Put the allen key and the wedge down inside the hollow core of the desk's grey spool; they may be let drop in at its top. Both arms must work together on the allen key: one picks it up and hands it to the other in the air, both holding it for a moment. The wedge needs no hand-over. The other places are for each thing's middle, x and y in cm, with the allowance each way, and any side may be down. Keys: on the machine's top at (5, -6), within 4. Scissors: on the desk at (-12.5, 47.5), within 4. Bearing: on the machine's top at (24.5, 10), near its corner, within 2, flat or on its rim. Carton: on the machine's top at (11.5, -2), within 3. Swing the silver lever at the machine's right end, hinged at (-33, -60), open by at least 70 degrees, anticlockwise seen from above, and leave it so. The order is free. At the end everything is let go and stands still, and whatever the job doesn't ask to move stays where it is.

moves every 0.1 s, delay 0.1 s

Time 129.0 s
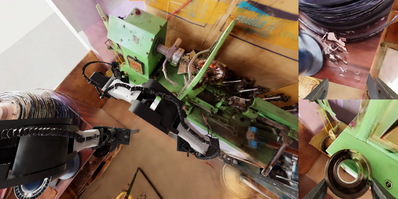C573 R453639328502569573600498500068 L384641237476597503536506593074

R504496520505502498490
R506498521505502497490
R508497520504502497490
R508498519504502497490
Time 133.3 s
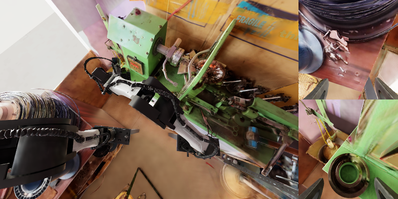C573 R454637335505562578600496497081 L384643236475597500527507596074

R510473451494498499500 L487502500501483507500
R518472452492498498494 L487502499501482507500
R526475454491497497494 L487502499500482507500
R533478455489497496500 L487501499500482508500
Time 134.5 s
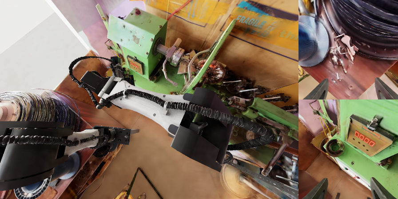C573 R467611311501567574600495503067 L379646235465593488487508599074

R526493457486494499500 L490500498500486507500
R526491458486494500493 L490499497500486508500
R529493457486494499493 L489499497500485508500
R535493452485493499500 L489500497500483509500
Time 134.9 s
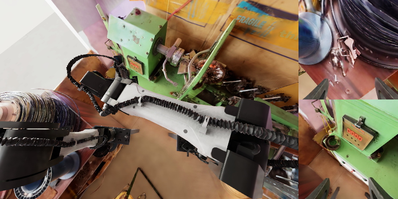C573 R474603303497571571600497507059 L377648234463591483473507596074

R529496458486494499500 L490499498500486508500
R529495458486494499493 L490499497500486508500
R532497457486493499493 L489498496500485509500
R537497453485492499500 L489500496500483509500
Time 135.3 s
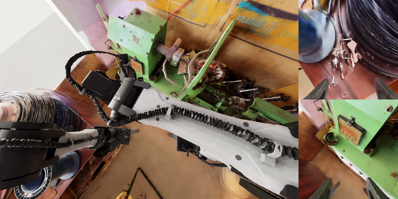C573 R480596298493572569600500510054 L376649234461590479463506593074

R532499458487493499500 L490499497500486508500
R531498460487493499493 L490501497500488508500
R534502459486492498493 L490502497499489508500
R539501455486491498500 L490505496499489508500
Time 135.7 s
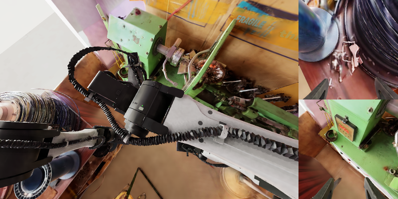C573 R488589291488574567599504513048 L375650233461588475452504588074

R533503460487492498500 L490503497499491507500
R535503462487491498492 L489504497499493507500
R537506462487491497492 L488507497499495506500
R542505459487490497500 L489512497499496505500
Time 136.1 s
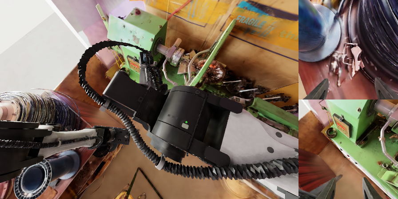C573 R496583285483574564598509516041 L374653232460587472446503584074

R535507464488491497500 L490508497499497505500
R537508466488492496492 L490501498499497506500
R541512468488492495492 L490495498499497506500
R547511467488492496495 L491495499499497505500
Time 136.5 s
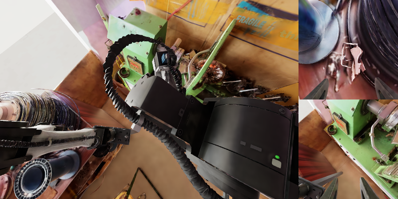C573 R505577279478575563597512521033 L373657232460587472446503584074

R539512469489492496500 L494496498499497504500
R538513470489492495492 L494496498499498504500
R539517471489492493492 L494496498499498503500
R545516472490493493494 L495497499499498503500
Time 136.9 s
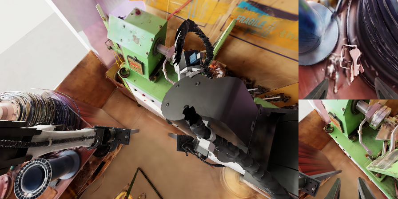C573 R518573275477575562597512522024 L372657232459587472446502584074

R537516472490492494500 L495497499499498503500
R537520474490493492488 L495497499499498503500
R537523477489493489492 L496497499499498503500
R543523479489495487494 L496497499499498503500
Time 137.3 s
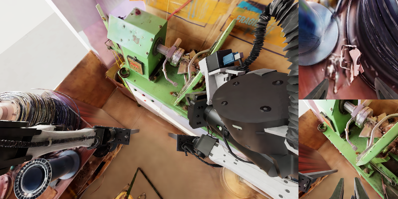C573 R531571273481575564598507520013 L372657232459587472446502584074

R529523478489493490500 L496497499499498503500
R527524480489492489495 L496497498499498503500
R528525483488493487495 L496497498499498503500
R534527487487496485500 L496498498499498502500
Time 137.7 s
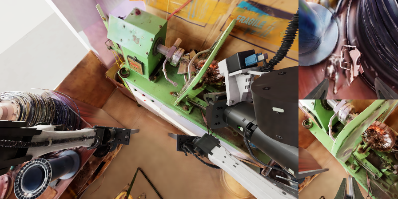C573 R543571273492576564599497516006 L372656232458586471446502584074

R533529488485495485496 L497498499
R531530490484493486500 L497498499
R527531492484492487500 L497498499
R523532496483490489500 L497498499
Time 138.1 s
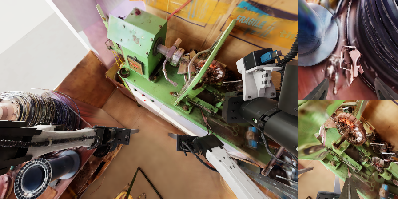C573 R561574273516580558597477505000 L372656232458586471446502584074

R521533502482490491500 L497498499
R523532507483491493500 L497498498
R522532510485490495500 L497498499
R522531511487489497500 L497499500
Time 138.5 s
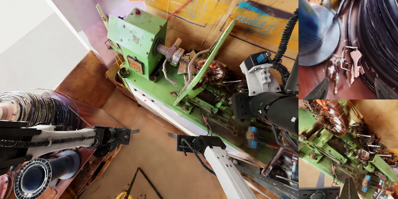C573 R572579274528584546593464508000 L372656231458586470444502583074

R522530511488489498500 L497499500
R511525510491489501500 L497499500
R511527510492488501500 L497498500
R514530510492489502500 L497498500
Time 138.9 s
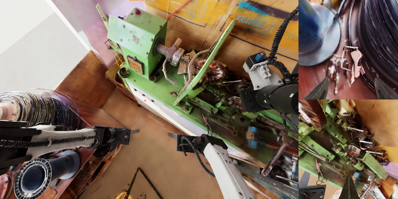C573 R585585278536586535589457516000 L372656231458586470444502583074

R521534509491491501500 L497498500
R512529509493491503500 L497498500
R511531510494489503500 L497498500
R514532510495489503500 L497498500
